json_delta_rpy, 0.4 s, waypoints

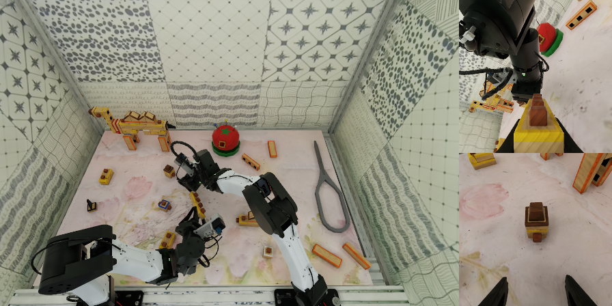R 435 114 50, 39 70 -60, 87 -50 -2, 58. L 249 42 116, 99 -7 -15, -16 -53 -83, 31. Camera -107 -68 869, 63 0 -77, -1 -100 0

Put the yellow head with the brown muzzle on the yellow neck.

{"right": {"position": {"x": 15.6, "y": 18.0, "z": 1.4}, "rotation": {"roll": 3.5, "pitch": -3.1, "yaw": -0.5}}, "left": {"grip": 0.00}}
